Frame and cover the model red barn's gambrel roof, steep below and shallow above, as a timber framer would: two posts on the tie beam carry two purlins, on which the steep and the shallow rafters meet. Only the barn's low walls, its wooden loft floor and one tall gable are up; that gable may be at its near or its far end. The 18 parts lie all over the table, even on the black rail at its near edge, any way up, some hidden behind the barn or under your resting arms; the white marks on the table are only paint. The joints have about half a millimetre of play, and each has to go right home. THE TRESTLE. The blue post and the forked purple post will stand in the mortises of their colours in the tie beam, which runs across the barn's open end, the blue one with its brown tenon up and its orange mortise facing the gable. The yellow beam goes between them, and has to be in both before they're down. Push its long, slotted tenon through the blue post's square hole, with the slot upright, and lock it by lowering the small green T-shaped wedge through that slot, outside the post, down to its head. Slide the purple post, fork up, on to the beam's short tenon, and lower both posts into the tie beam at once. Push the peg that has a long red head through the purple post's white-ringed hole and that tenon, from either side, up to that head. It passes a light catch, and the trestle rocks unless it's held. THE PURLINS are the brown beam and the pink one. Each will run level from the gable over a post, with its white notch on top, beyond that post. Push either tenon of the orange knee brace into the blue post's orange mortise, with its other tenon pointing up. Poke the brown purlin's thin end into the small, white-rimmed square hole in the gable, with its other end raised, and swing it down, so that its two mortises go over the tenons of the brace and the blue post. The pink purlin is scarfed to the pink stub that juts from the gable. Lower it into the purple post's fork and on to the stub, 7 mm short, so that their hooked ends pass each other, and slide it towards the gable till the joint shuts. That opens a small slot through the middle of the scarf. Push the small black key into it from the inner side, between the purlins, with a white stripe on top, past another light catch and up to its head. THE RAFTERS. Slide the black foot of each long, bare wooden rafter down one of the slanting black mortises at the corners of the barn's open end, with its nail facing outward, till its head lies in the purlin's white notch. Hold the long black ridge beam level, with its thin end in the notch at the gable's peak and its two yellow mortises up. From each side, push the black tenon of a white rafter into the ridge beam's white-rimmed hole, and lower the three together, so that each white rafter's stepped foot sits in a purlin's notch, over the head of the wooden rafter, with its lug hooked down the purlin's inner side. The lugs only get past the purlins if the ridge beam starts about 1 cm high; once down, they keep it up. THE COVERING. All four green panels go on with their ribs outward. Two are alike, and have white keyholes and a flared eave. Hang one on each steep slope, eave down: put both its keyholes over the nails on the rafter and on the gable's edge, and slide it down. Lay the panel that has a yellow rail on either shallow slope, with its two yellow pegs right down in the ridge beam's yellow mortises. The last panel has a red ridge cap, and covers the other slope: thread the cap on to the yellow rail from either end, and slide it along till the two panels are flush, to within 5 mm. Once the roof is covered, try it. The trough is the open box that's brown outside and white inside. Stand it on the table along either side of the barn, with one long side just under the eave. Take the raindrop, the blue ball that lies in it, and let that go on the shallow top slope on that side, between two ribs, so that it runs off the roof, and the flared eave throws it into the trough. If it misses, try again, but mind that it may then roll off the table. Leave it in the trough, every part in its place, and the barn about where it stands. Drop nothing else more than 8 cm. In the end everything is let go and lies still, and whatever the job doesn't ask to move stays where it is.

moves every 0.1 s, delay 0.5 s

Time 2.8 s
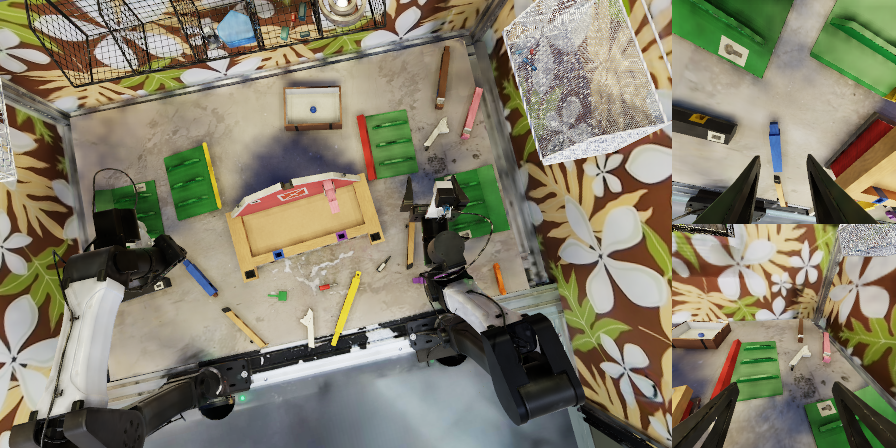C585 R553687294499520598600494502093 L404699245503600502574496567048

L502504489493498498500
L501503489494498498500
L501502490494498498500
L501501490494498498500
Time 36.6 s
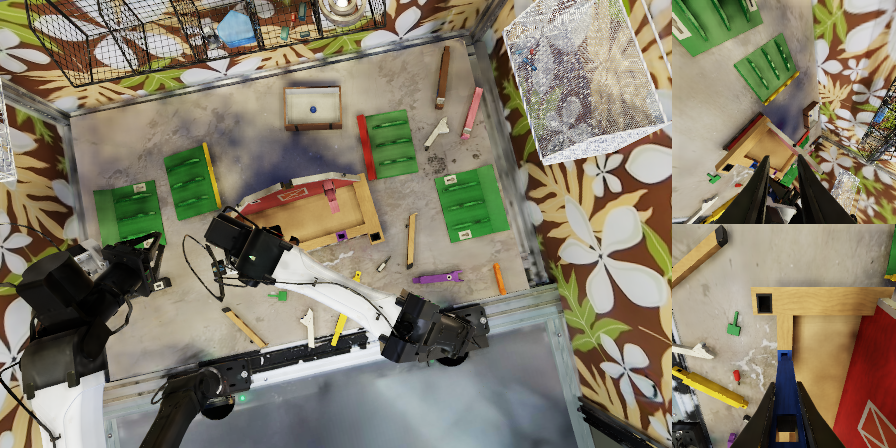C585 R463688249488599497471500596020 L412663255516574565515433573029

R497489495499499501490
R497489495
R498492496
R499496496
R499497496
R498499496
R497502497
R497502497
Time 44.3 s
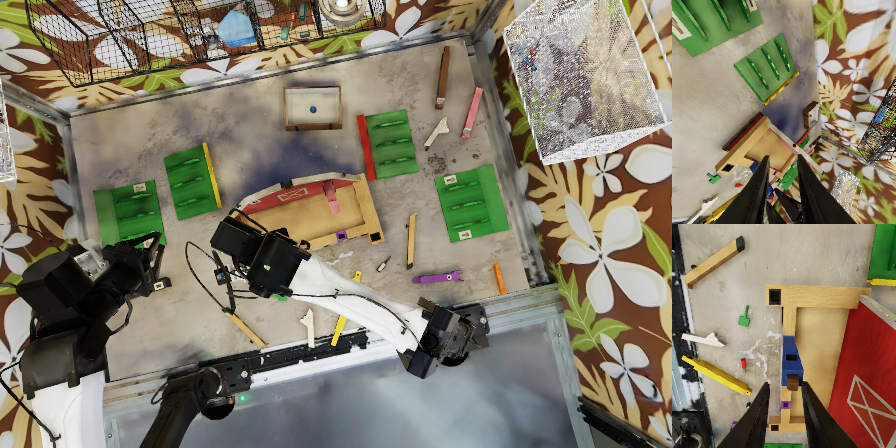C585 R469677247484599498468496595031 L412663255516574565515433573029

R542486475500488495500
R531490481500490495500
R532493480500489495517
R535496479501487495517
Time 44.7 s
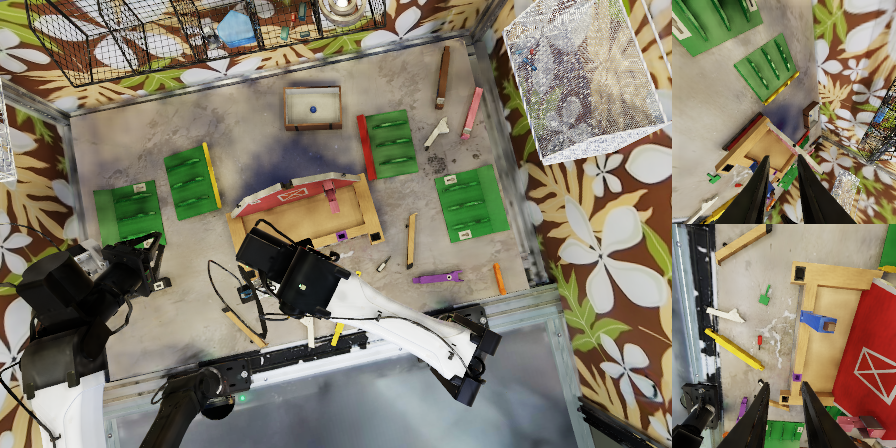C585 R482668241486599498461497592031 L412663255516574565515433573029

R543497475501485494509
R533495481501488495500
R533498481502486495500
R534505479502483494500
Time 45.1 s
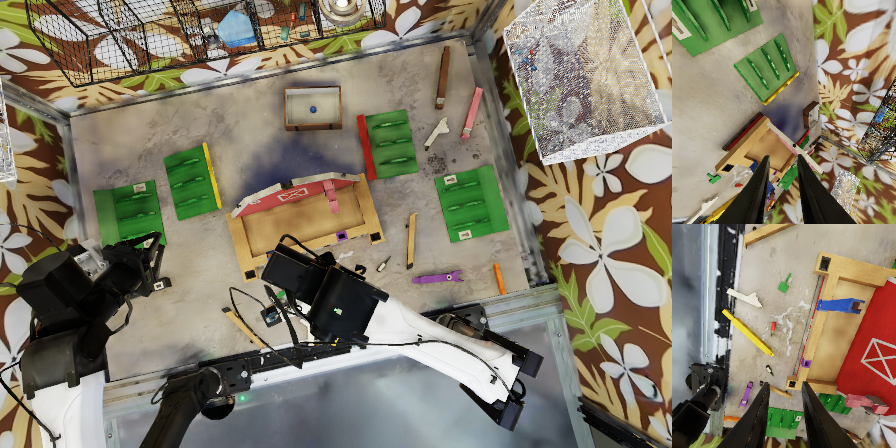C585 R492663236487599497452496588035 L412663255516574565515433573029

R534509479502483493500
R533513479503480494500
R531519479503478495500
R525533480504476494500
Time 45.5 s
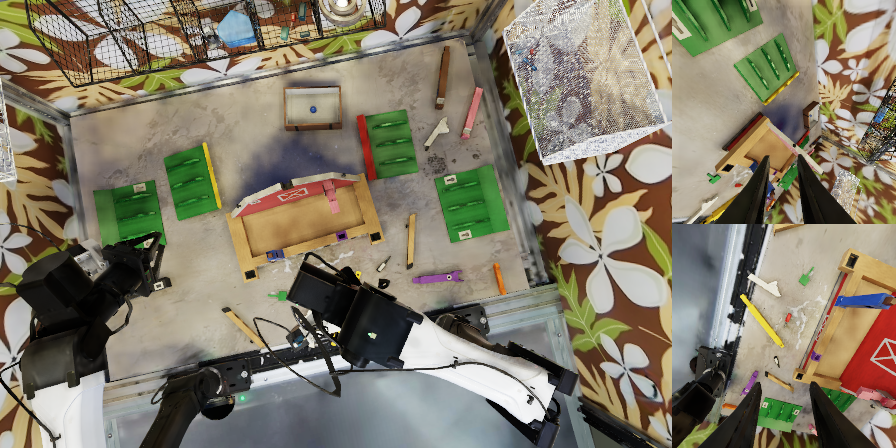C585 R502660229489599496442496581047 L412663255516574565515433573029

R515539484504476495500
R505534492504481497500
R495535498504484498500
R489537500504485499500
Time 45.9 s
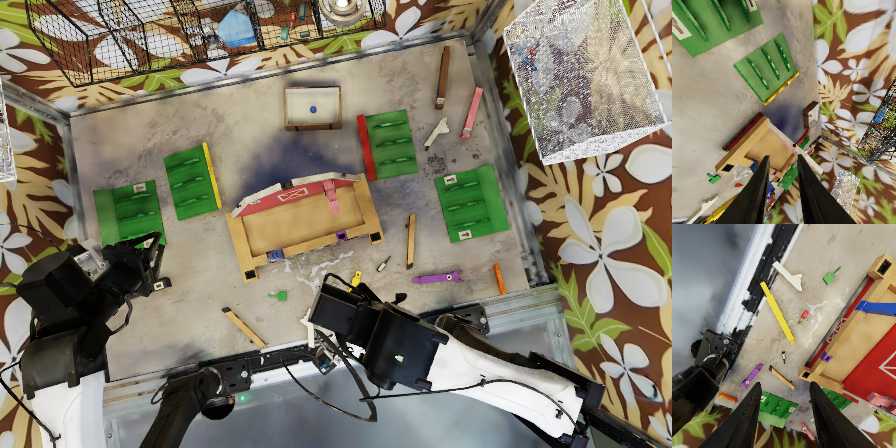C585 R512663222492600496429497570047 L412663255516574565515433573029

R487543499504485499500
R490533500503488499500
R485533504503491498500
R481532506503493499500
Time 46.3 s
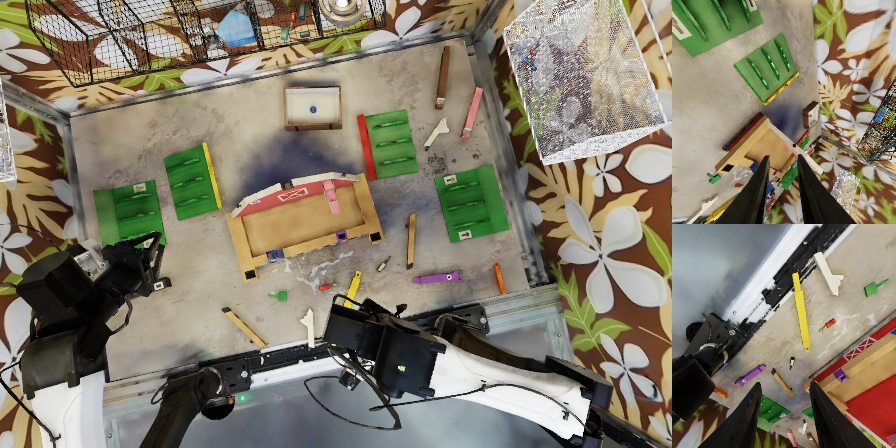C585 R518673216499600496415501552047 L412663255516574565515433573029

R482536506502494498500
R485534505502494497500
R488528505502495498500
R492524504502497498500
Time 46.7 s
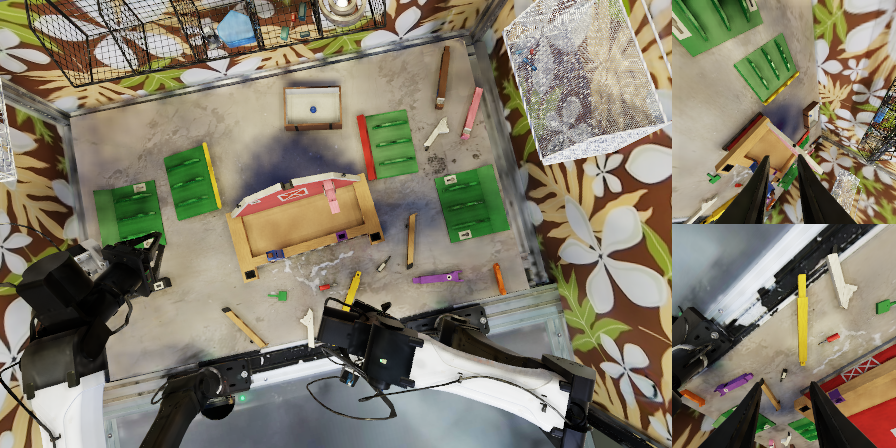C585 R515684215498600498409499541047 L412663255516574565515433573029

R496522503502497498500
R499520502502498497500
R500518501502498497500
R501517501501499496500
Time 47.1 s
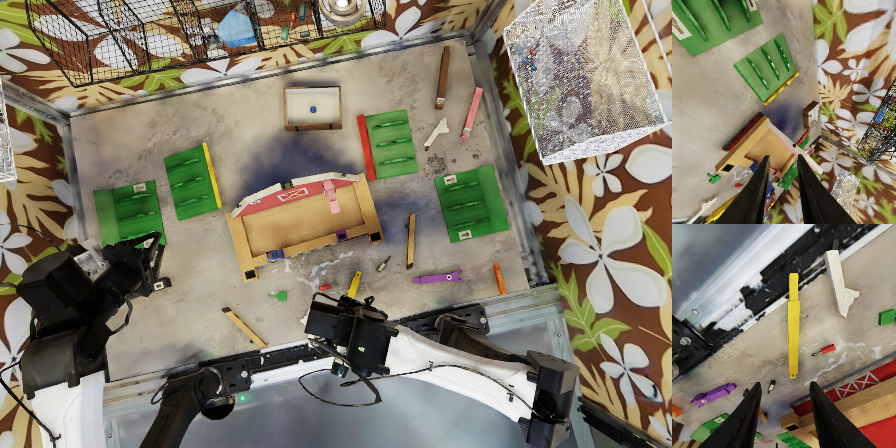C585 R509693216498600499407499536047 L412663255516574565515433573029

R502517501501499496500
R502517501501499495500
R504516500501499495500
R505513500501499495500
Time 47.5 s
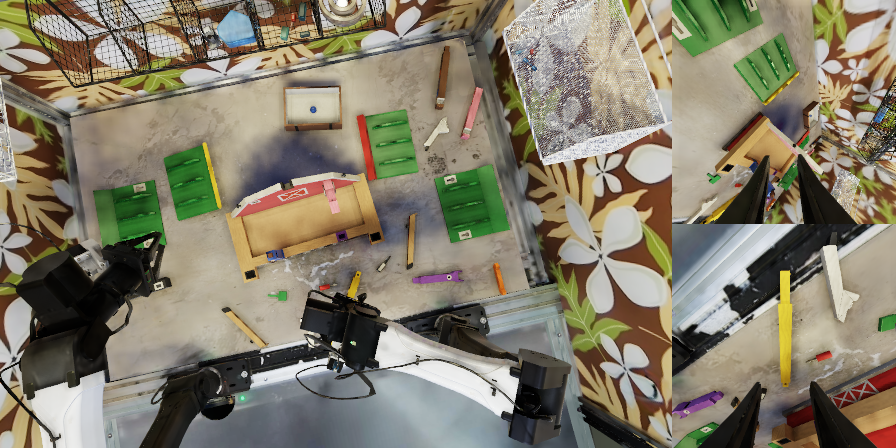C585 R507698217496600500406497534047 L412663255516574565515433573029

R506510500501499495500
R507508499501499495500
R507508499501499495500
R508508499501499495500
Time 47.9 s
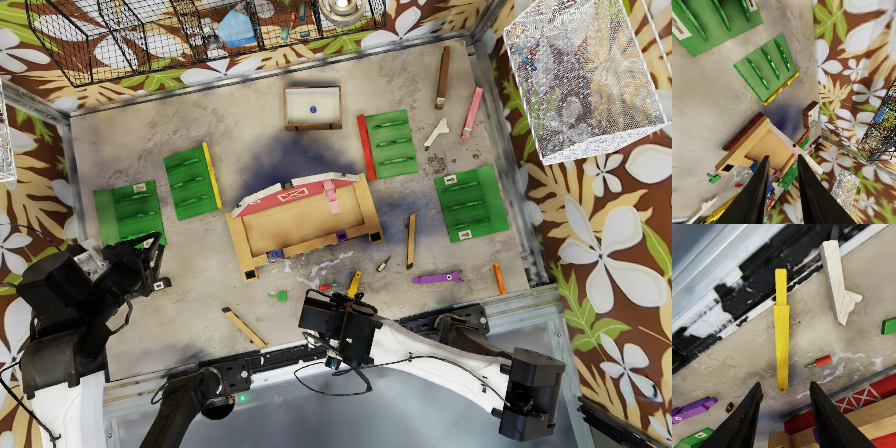C585 R506700217496600500406497534047 L412663255516574565515433573029

R507508499500499495500
R505505500500499497500
R503502500
R502500500
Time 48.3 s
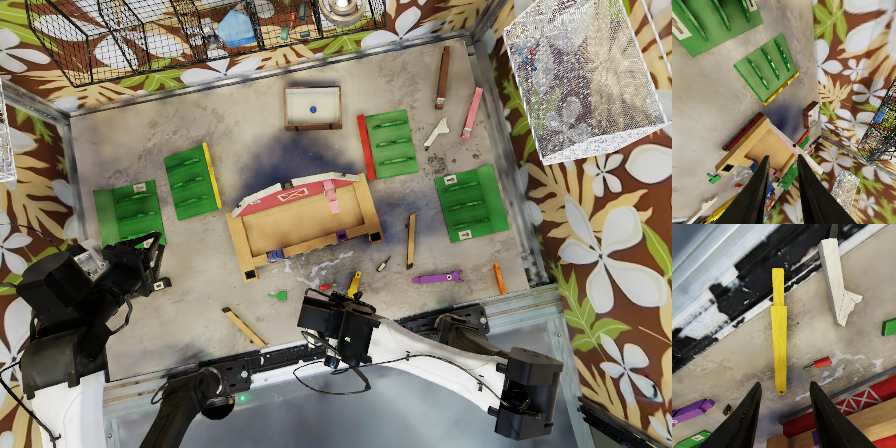C585 R505701217496600500406496534047 L412663255516574565515433573029

hold
hold
hold
R501508499
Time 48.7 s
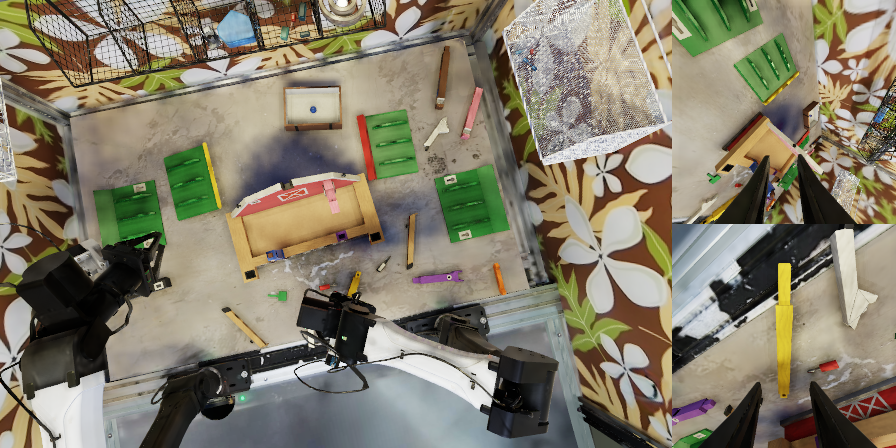C585 R506703217499600501405499533047 L412663255516574565515433573029

R501517499500501499500
R500523499
R496522500
R492518501501501503500
R491510502501502504500
R491509502501502503500
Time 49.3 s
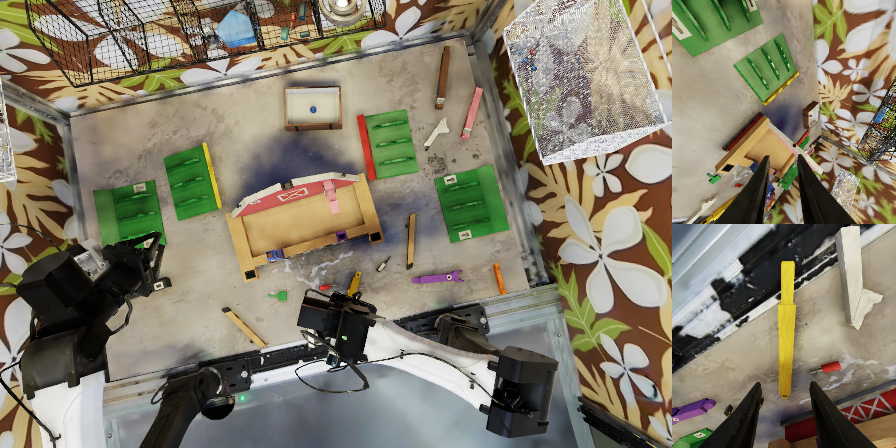C585 R507704217501600500405500532047 L412663255516574565515433573029

R492508501501501503500
R494510501
R496511501
R495511501
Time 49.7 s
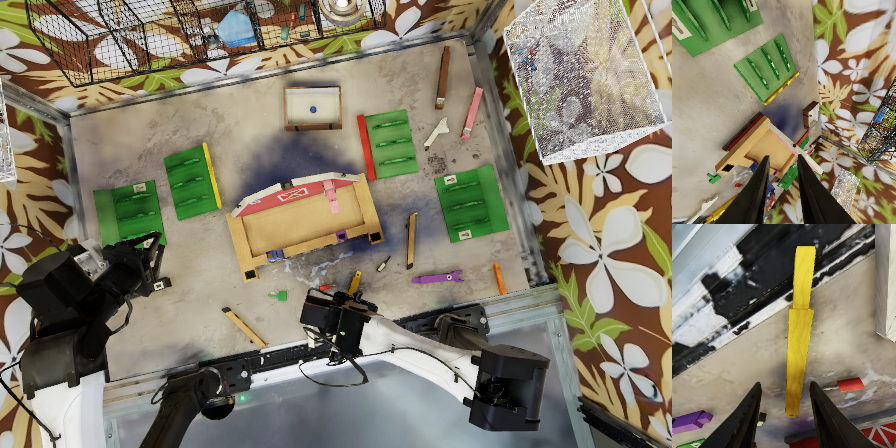C585 R509711217503600500405503532048 L412663255516574565515433573029

R494510501
R494507501
R494504501
R495502501
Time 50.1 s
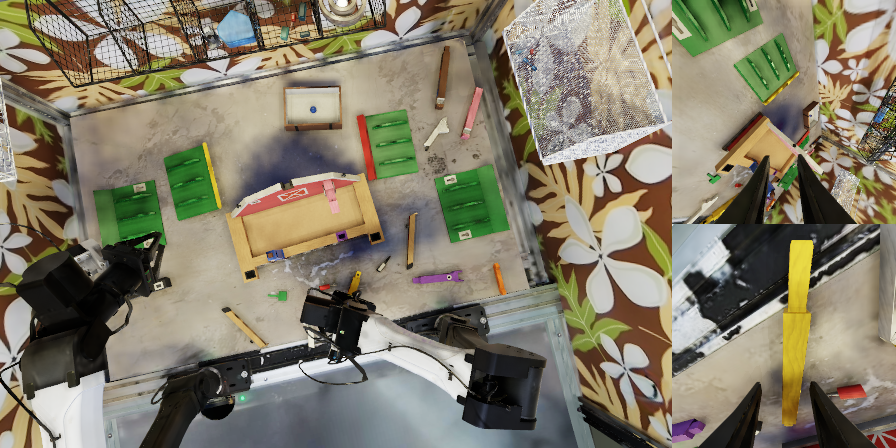C585 R508714217502600501405501532048 L412663255516574565515433573029

R496501501
R497501501
R497501500
R498501500
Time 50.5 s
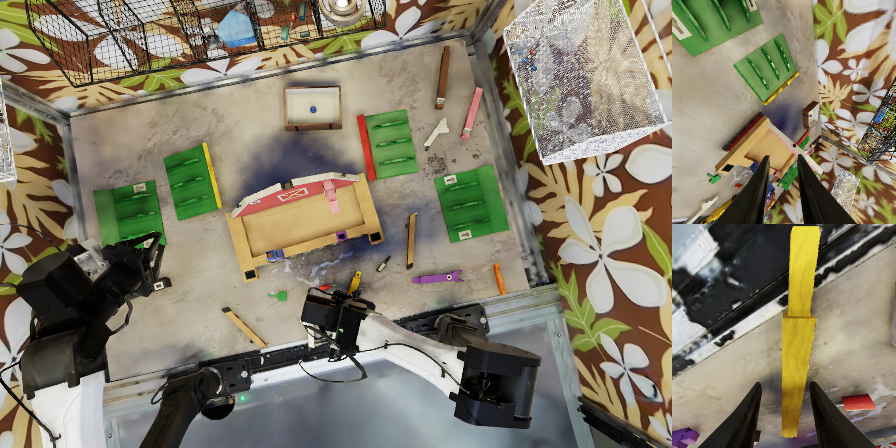C585 R508716217501600501405501532047 L412663255516574565515433573029

R498501500
hold
hold
hold
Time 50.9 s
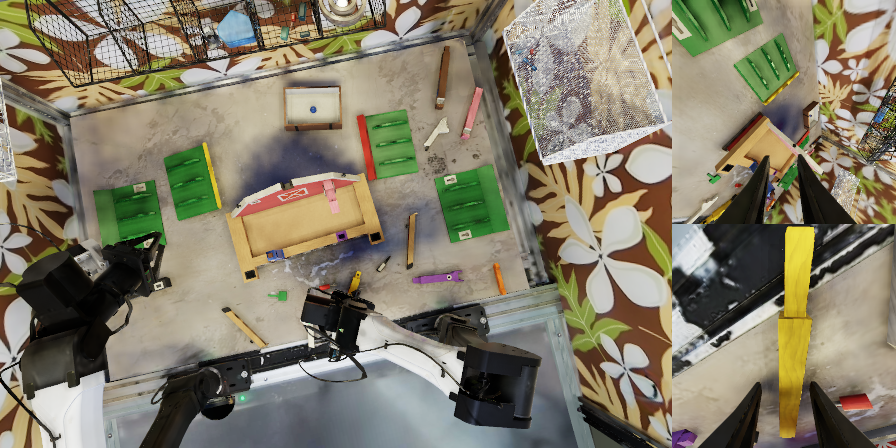C585 R507716217501600501405500532048 L412663255516574565515433573029

hold
R500500500500500500460
R500500500500500500460
R500500500500500500473
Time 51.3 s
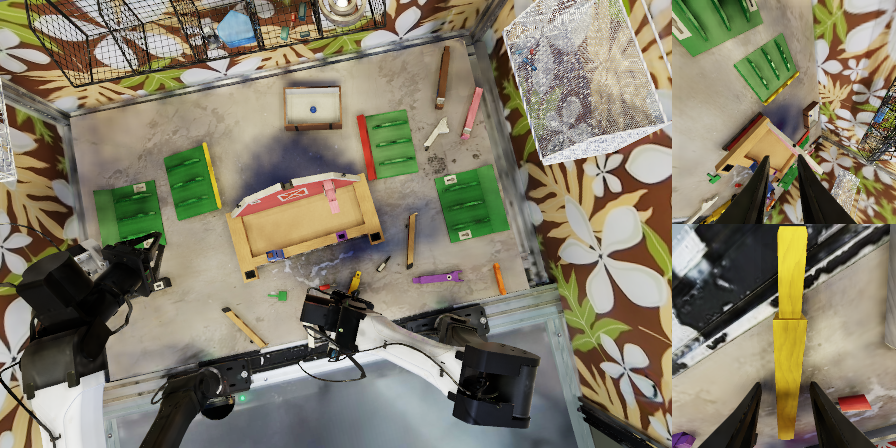C585 R507717217500600501405500533048 L412663255516574565515433573029

R500500500500500500484
R500500500500500500484
R500500500500500500484
hold
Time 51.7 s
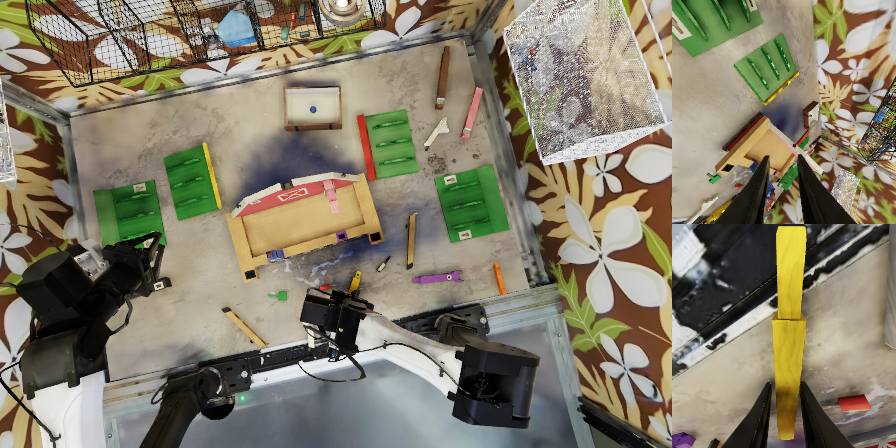C585 R507717217500600501406500533022 L412663255516574565515433573029

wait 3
R500493500
R500485500
R499472504501501502490
R496458508503502505490
R492448516507503510490 L507497500501505502500
R492446522510504513490 L514495501502510504500
R495452524510505512490 L519493502503514506500
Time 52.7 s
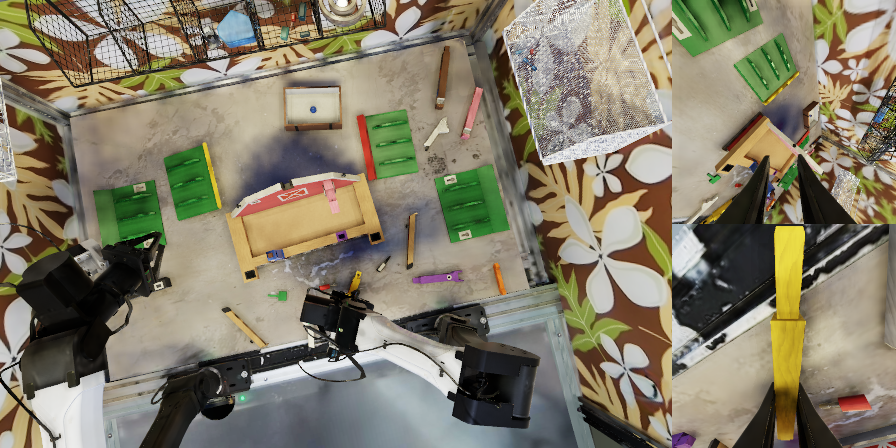C585 R507717217501600501406500533017 L412663255516574565515433573029

R496454527511505512490 L522490502504517507500
R494453528512505513490 L523488503505519508500
R492454527512505514490 L522486503505518507500
R491452528513505516490 L525486504505520507500
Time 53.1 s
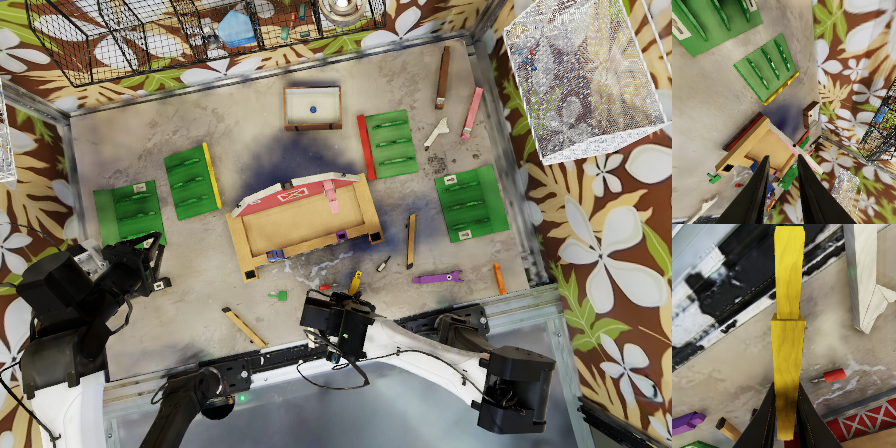C585 R506707219496600504406494533017 L412663255516574565516433572029

R490451530514504517490 L526487503505521507500
R491455528513504515490 L524490503504519507500
R488453531514504517490 L525490502504520507500
R486451533515504519490 L527489503504521508500
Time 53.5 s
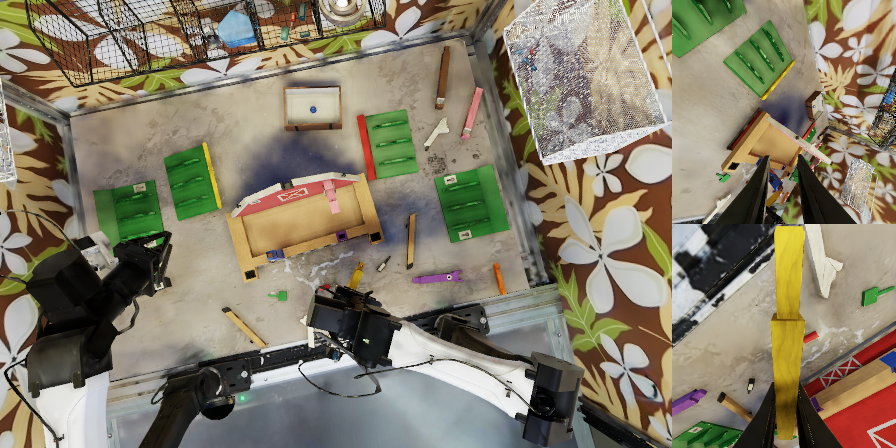C585 R505695225485598514409481537017 L418662256520574564530433568029

R487456529514504518490 L523490503504518507500
R485453532516504520490 L525490502505520507500
R483451535518504522490 L527490502505522508500
R483449541520506525490 L532489503506526509500
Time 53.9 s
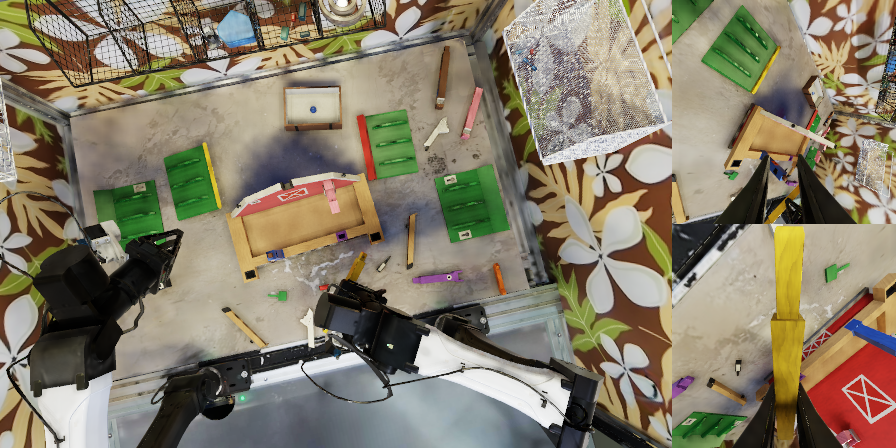C585 R504685231475594524414467539018 L424659257526573563546433558029

R483450542521506526490 L534488503506527510500
R484457542522506526490 L534490502506527510500
R484461541522506526490 L533490501506527510500
R485464539521506525490 L533492501506528510516
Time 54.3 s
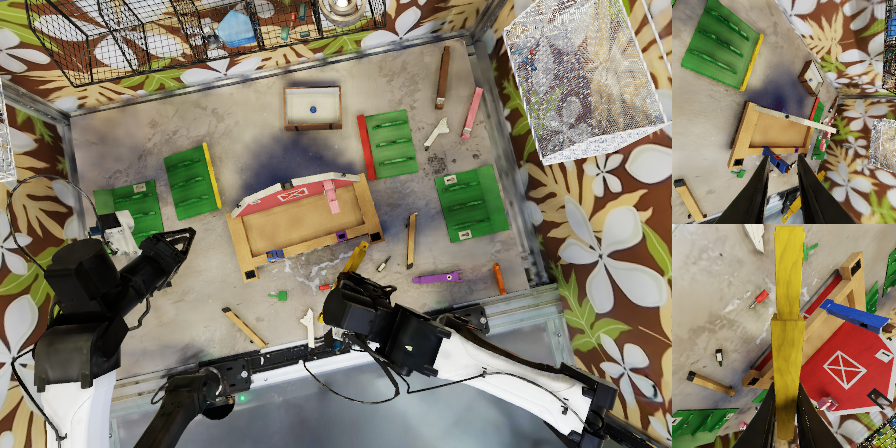C585 R503677238465587535421453538018 L430657258531573561560436547029

R484462538521506525490 L533493501506528510516
R485462533520505523490 L533494501506528510509
R487462530518504522490 L533494500506527510500
R489463527517504520490 L533495500506527510500
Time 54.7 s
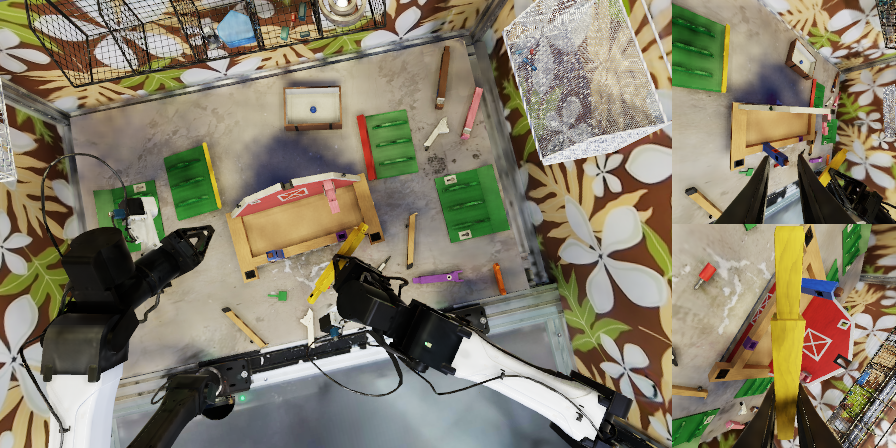C585 R500669248452573549434433534018 L440655259538574556576441527029

R491464525516504520490 L533495499506527510500
R491467523516504519490 L532497500505527510500
R492469523515504518490 L531498499505527510500
R493470523515504517490 L530499499505527510500
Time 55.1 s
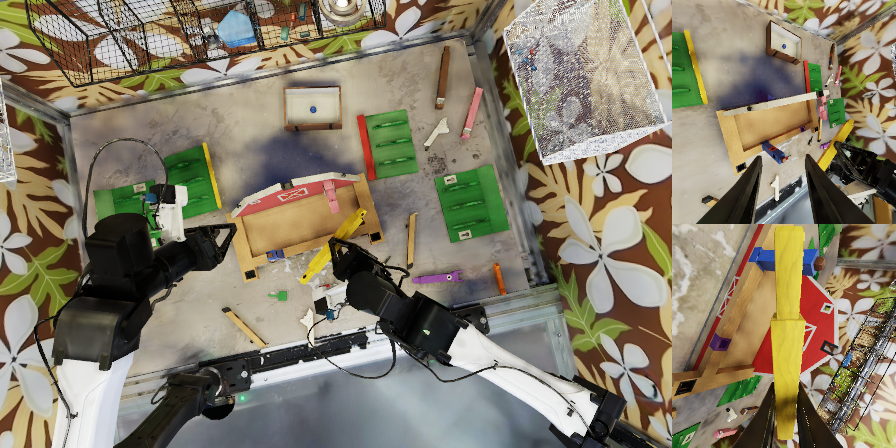C585 R497669256445559560446421528018 L449653261544575549586448503045

R493470523514504517490 L530500498505527511500
R494470522514504517490 L530501498505527511500
R495470521514504517490 L530502499505527511500
R496470519514504516490 L527503498505526511500
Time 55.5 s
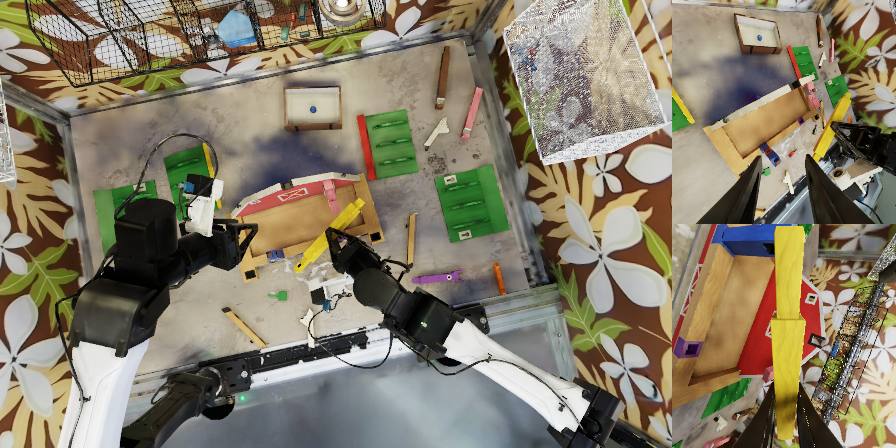C585 R496667261441547566456413522018 L459652262548577542588458478045

R496470517513503515490 L523504498504523510500
R497469516513503514490 L519504496503519509500
R498469513511503512490 L512503496502514506500
R499471511510502511490 L510503496501511505500
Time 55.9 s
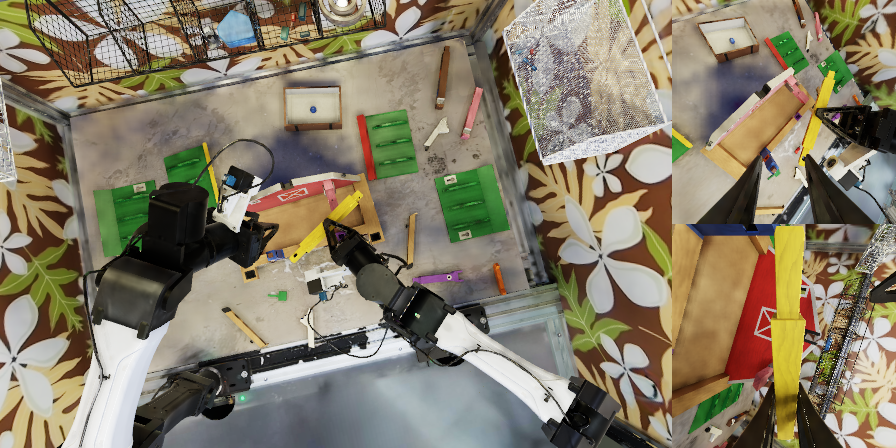C585 R494667265440538570464408518018 L468651264550580533583468454045

R500472510509502510490 L509503497501510504500
R500475511509502510490 L511503498501510504500
R500477510509502509490 L513504498501511504500
R500478509509502509490 L513503498500510504500
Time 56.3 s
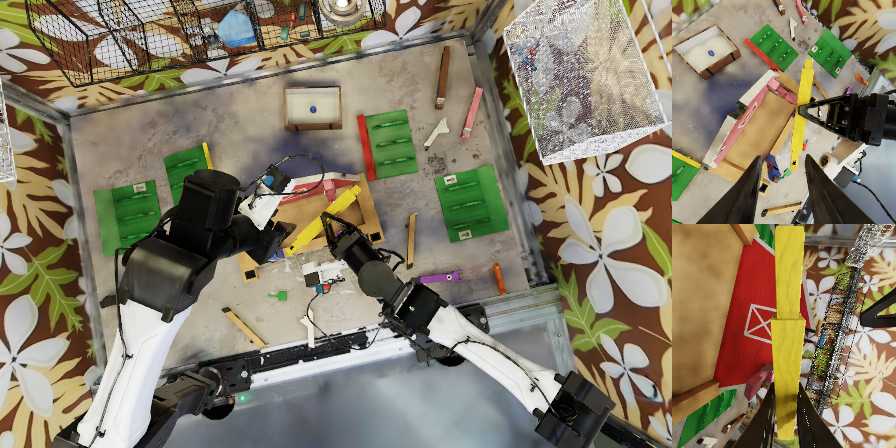C585 R493667269439530573470406514018 L475651265549583527574478436045

R500477509509502509490 L512503498500510504500
R501475508508502509490 L509503497500508503500
R502475508507502509490 L505504495499506503500
R502475507507502508490 L503503495499504502500
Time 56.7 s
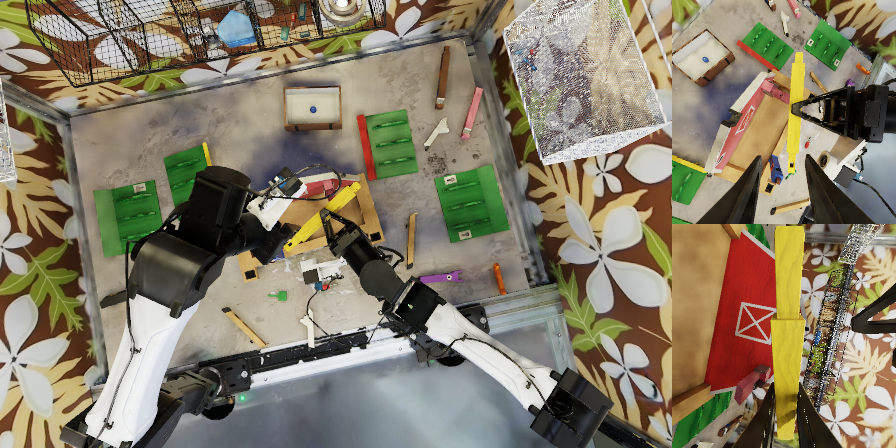C585 R492666270438526574474404511018 L478651265548584525569482430045

R502477506507502508490 L503502497499503501500
R502477506506502507490 L504502498
R502478506506502507490 L504502498
R501479505506502506490 L504502498
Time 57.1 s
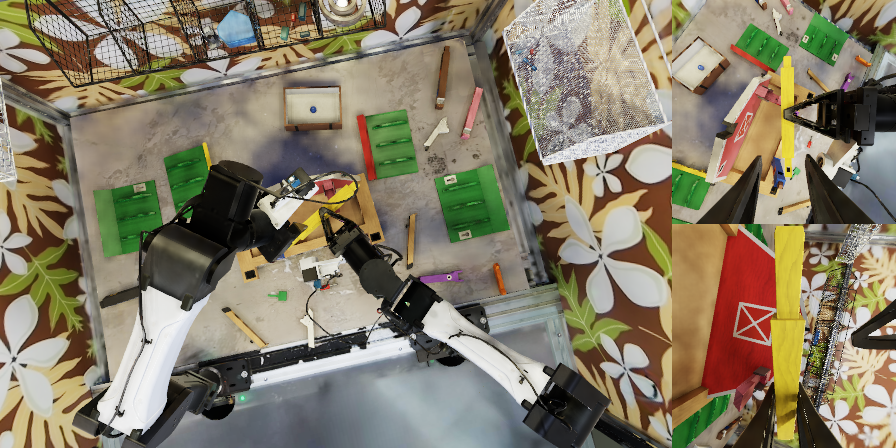C585 R492666271438523575475404510018 L480651265547585523564485425045

R501482504505501506490 L503502498
R500486502504501504490 L502501499
R500490501502500502490
R500494500
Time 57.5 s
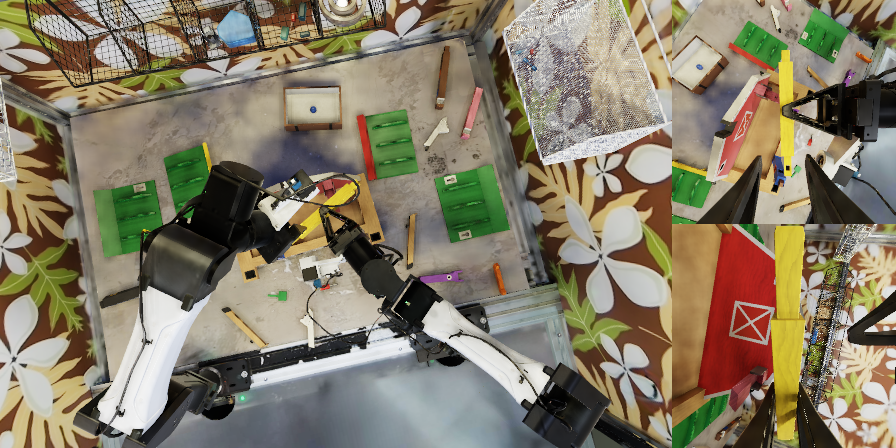C585 R492665271438522576477403509018 L480652265546586522563485424045

R500496500
R500497500
R500498500
hold
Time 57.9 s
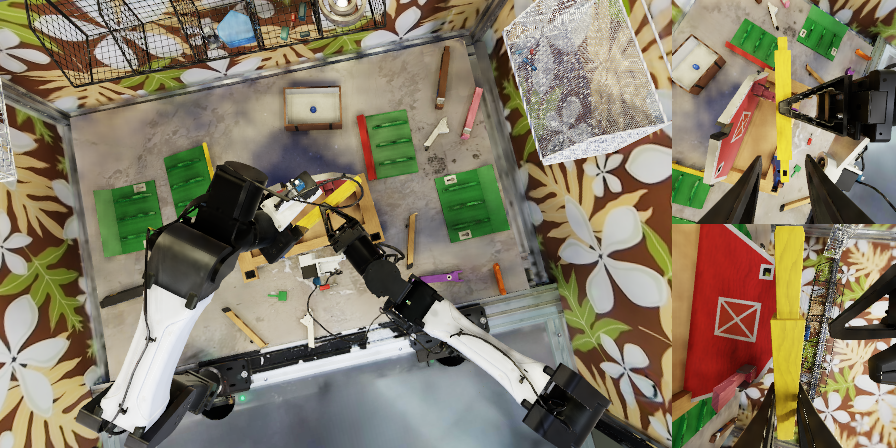C585 R492661273438516577481402505018 L481652264546586521562485423045

hold
hold
hold
hold
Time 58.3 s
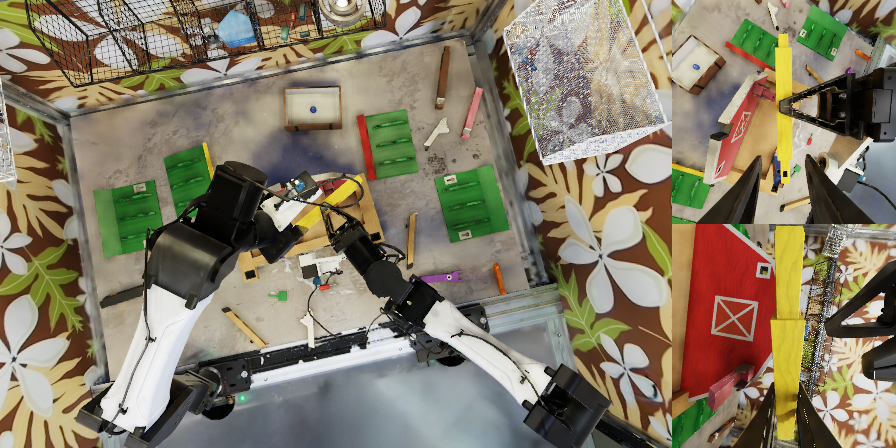C585 R493661273438515577482402504018 L481652264546586521562485423045

hold
hold
hold
hold
hold
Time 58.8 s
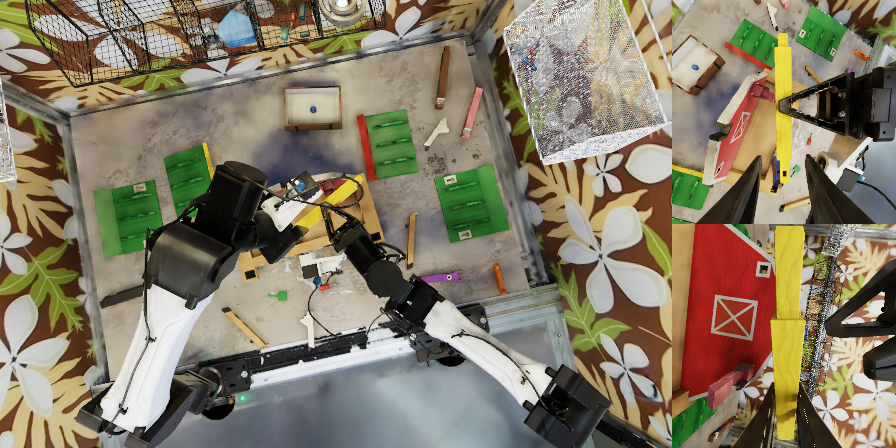C585 R493661273439515577482402505018 L481652264546586520562485423045

L503505501
L506511502499499500500
L509517503
L509520503
L507517504
L505513505
L504512506
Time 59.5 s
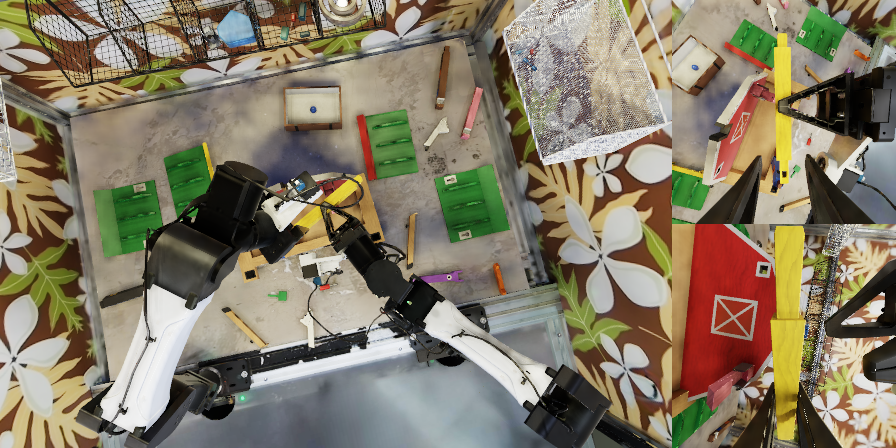C585 R493661273439515577481402505018 L481652264547586520562485423045

L504514505
L504514504
L504515504
L503515504
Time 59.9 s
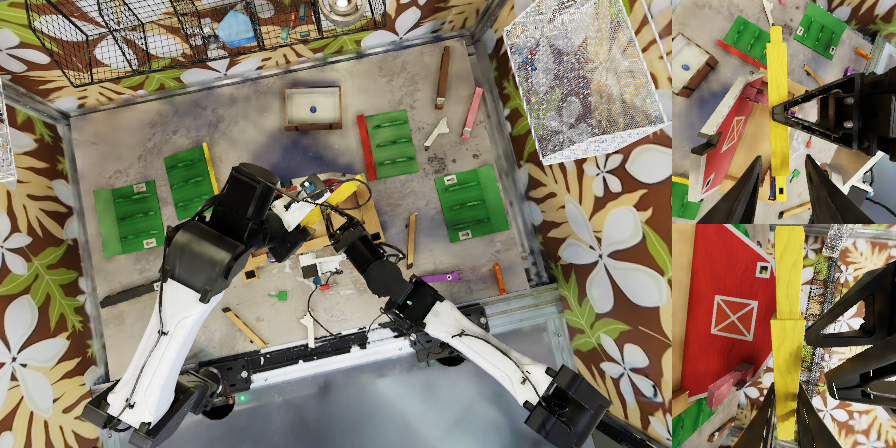C585 R493661273438515577481402505018 L484656265547586519561484422045

L501512504
L500510504
L499508503
L498507502
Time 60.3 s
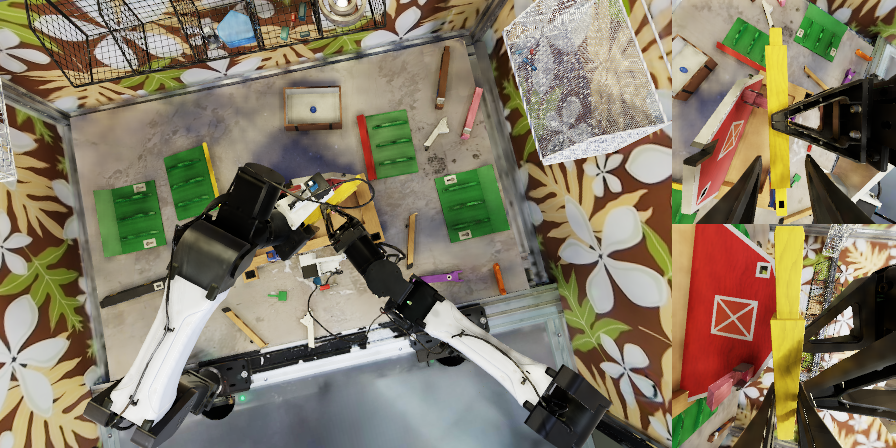C585 R493660273438515577481402505018 L486659265548586519561484422045

L498507501
L498507501
L498506501
L498504501
